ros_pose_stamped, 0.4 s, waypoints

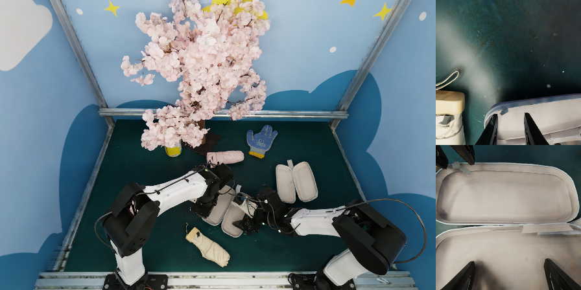R 238 -46 18, 32 63 -70, 88 -47 -1, 79. L 245 89 56, 8 5 -100, 89 -46 5, 28. Camera -122 67 891, 63 -3 -78, -1 -100 3
right_pose: {position: {x: 0.2382, y: -0.0465, z: 0.0180}, orientation: {x: -0.793, y: -0.473, z: -0.326, w: 0.204}}
right_gripper: {position: 0.0786}
left_pose: {position: {x: 0.2445, y: 0.0894, z: 0.0558}, orientation: {x: 0.853, y: 0.519, z: 0.048, w: 0.002}}
left_gripper: {position: 0.0279}

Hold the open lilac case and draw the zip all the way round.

right_pose: {position: {x: 0.2223, y: -0.0627, z: -0.0028}, orientation: {x: -0.809, y: -0.475, z: -0.291, w: 0.188}}
right_gripper: {position: 0.0795}
left_pose: {position: {x: 0.2631, y: 0.0807, z: 0.0498}, orientation: {x: 0.856, y: 0.514, z: 0.048, w: 0.006}}
left_gripper: {position: 0.0282}
